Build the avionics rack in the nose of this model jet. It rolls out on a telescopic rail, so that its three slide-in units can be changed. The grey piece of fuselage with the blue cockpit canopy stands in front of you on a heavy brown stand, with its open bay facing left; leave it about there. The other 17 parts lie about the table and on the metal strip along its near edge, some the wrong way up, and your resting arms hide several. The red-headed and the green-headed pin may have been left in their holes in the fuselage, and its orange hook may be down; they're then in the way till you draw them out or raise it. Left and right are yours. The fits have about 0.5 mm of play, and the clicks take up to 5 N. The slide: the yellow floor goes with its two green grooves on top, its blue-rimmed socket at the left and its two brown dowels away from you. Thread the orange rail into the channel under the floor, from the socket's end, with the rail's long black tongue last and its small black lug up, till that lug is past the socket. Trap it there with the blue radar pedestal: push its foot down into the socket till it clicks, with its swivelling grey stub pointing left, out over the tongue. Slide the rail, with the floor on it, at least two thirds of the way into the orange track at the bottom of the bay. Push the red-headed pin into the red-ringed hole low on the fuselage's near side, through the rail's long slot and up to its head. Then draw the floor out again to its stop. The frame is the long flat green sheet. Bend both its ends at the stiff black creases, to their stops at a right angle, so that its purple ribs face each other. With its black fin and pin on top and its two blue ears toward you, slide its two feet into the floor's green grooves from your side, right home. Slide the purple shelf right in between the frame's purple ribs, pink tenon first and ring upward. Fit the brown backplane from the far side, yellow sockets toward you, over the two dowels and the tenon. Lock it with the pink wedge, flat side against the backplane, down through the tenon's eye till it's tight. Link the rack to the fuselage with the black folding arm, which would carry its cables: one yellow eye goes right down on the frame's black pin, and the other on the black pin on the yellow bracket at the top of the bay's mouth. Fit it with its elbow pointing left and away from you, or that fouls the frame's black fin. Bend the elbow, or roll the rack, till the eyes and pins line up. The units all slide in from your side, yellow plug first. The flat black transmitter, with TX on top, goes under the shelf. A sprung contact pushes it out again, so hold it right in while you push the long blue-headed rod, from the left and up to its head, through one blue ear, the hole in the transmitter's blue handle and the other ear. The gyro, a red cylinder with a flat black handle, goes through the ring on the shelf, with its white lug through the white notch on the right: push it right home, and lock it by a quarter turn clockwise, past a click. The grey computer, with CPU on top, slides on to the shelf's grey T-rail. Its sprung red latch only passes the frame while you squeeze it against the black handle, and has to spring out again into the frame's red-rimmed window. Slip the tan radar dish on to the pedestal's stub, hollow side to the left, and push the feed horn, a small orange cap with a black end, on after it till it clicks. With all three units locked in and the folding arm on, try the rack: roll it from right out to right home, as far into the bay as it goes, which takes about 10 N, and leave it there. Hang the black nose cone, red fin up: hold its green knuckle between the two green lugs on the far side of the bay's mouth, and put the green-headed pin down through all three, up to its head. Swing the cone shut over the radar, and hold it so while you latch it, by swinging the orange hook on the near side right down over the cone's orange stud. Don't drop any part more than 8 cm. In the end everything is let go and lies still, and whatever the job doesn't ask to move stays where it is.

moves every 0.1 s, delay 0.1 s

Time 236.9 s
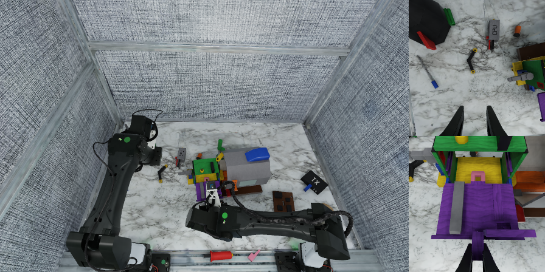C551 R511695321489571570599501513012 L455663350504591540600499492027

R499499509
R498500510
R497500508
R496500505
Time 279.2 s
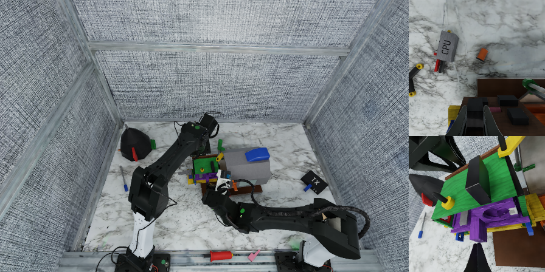C551 R508693340462542582584552512000 L497685374497594535599497515020

L500509470489504503490
L500509471489504503490
L500509471489504503490
L500509471489504503490
L500509471489504503490
L499509473489503503490
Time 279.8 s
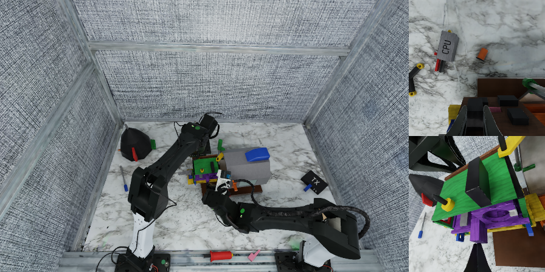C551 R508693340462542582584552512000 L497685374497593536599498515020

L499509475489503503490
L499509476490503503490
L498509478490503502490
L498509478490503502490
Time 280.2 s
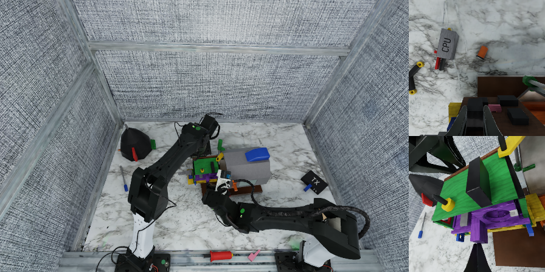C551 R508693340462542582584552512000 L498685373497594535599498515020

L499508481491503502508
L499507484492502502500
L499507484492502502500
L499506486494502501500
L499505489495502501500
L500504492496502501500
L500503495497501500500
L500503494496501500500
L500503492496502501500
L500504490495502501500
L500505488494502501500
L500505486493502501500
L500506483492503501500
L501506482492503501500
L501507480491503502500
L501508477490503502500
L501509475489504502500
L501509473488504502500
L501510470487504503500
L501511468486504503500
L501511466485505503500
L500512464484505503500
L500512464484505503500
L501512464485505503500
L500512465485505503500
L500512465485504503500
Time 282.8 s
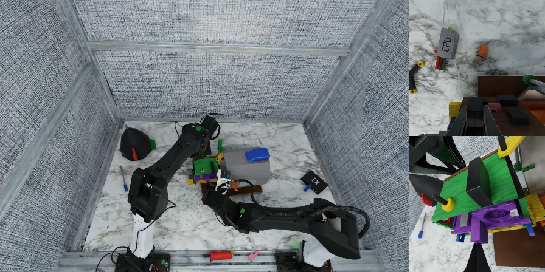C551 R508693340462542582584552512000 L498685372496594535599499515020

L500513466485504502500
L500513468485504502500
L500513468485504502500
L501513468485504502500
L500512471486504502500
L500511474487504502500
L500511477488503502500
L500510480489503501500
L500509482491503501500
L500508485492502501500
L500507488493502500500
L500506491494502500500
L500505493495502500500
L500505496496501500500
L500504497496501500500
L500504497496501500500
L500505494495502500500
L500506491494502500500
L500507489493502501500
L500507487492502501500
L500508485491503501500
L501508483491503501500
L501509481490503501500
L501510478489503501500
L501510476488504502500
L501511474487504502500
L501512472486504502500
L501512469485504502500
L501513467484505503500
L501514465483505503500
L501514462483505503500
L501515460482505503500
L501515460482505503500
L500515460482505503500
L501515460482505503500
L501515460482505503500
L501515460482505503500
L501515460482505503500
L501515460482505503500
L501515460482505503500
L500514463483505503500
L500514466484505503500
L501513469485504502500
L501512471486504502500
L501511474487504502500
L501510477488503502500
L501510479489503501500
L501509482490503501500
L501508485491503501500
L501507487492502501500
L501506490494502500500
L501506493495502500500
L501505495496501500500
L501504498497501500500
L500505496496501500500
L500505494495501500500
L500506492494502500500
L501507489493502501500
L500507487493502501500
L501508486492502501500
L501508484491503501500
L501509482490503501500
L501510480490503501500
L501510477489503502500
L501511475488504502500
L501511473487504502500
L501512471486504502500
L501513468485504502500
L501513466484505503500
L501514464483505503500
L501515462483505503500
L501515460482505503500
L501515460482505503500
L501515460482505503500
L501515460482505503500
L501515460482505503500
L501515460482505503500
L501515460482505503500
L501515460482505503500
L501515460482505503500
L501514463483505503490
L501514465484505503490
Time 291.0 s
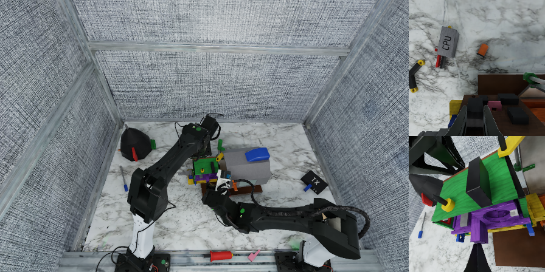C551 R508693340462542582584552512000 L498685371496594535599499514020

L501513468485504503490
L501512470486504502490
L501511473487504502490
L501510475488503502490
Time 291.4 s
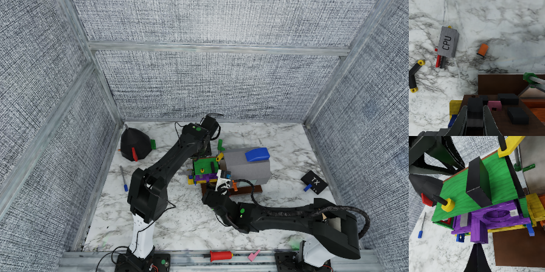C551 R508693340462542582584552512000 L498685371496594535599499514019

L501509478490503502490
L501508480491503502490
L501508483492502502490
L501507486493502501490
L501506488494502501490
L501505490495502501490
L501504493496501501490
L501503496497501501490
L501502498498501500490
L501502500499500500490
L500502499
L500502499
L501503499497501500490
L501503499496501500490
L501503499495501500490
L500503499494501500490
L500504498493501499490
L499504498493501499490
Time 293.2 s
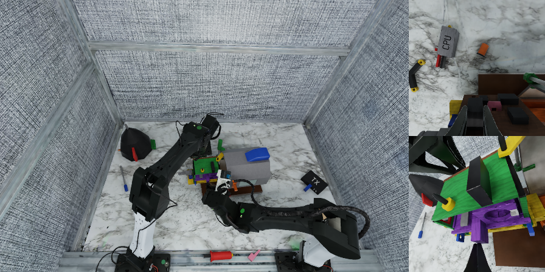C551 R508693340462542582584552512000 L498685372496594532599500515019

L499504497493501499490
L500504497493501499490
L500504496493501499490
L500503496494501499490
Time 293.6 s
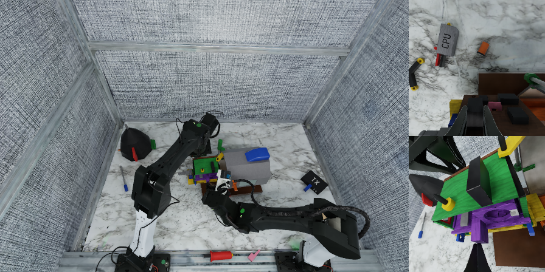C551 R508693340462542582584552512000 L498685372496596529599500515019

L500503496496502499490
L500503496496502499490
L501503496497502499490
L501503496497502500490
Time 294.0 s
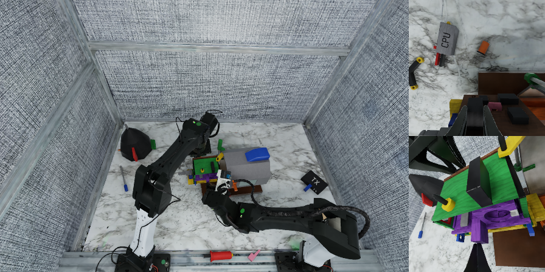C551 R508693340462542582584552512000 L498685373497596527599499515019

L501502497
L501502497
L501502496
L501502496
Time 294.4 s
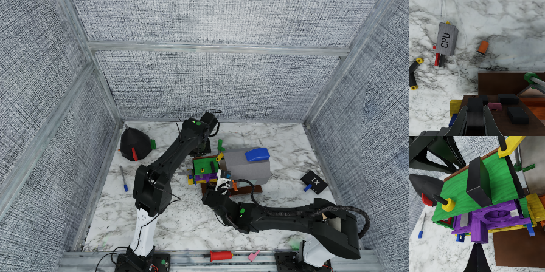C551 R508693340462542582584552512000 L498685373497596527599499514019

L501502496
L501501498
L500500499500500500490
L500499501
L499497505
L500497505
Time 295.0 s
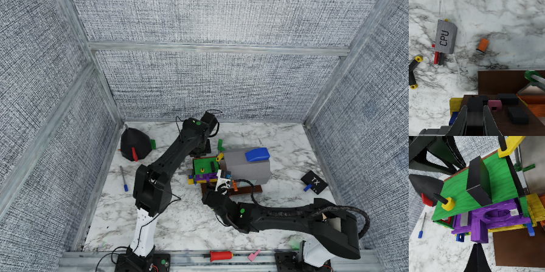C551 R508693340462542582584552512000 L498685372498597525599499514019

L500497505
L499498504
L499498503
L500499501
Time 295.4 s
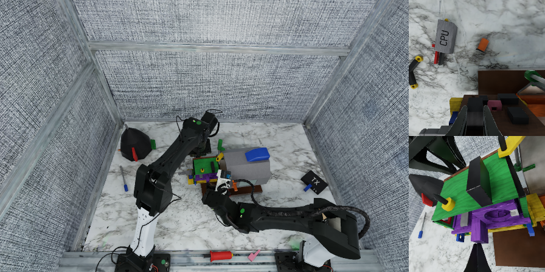C551 R508693340462542582584552512000 L498685372497597525599499514019

L500499500
L500499499501500500490
L499500498
L500500496
L500500495
L500501494500500501490
L500501493
L500501492499500501490
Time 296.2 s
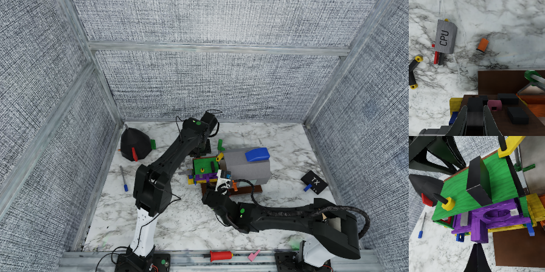C551 R508693340462542582584552512000 L498685372498597525599499514019

L500502491
L500502489498500501490
L500502488
L500502489497501501490
L500502489497501501490
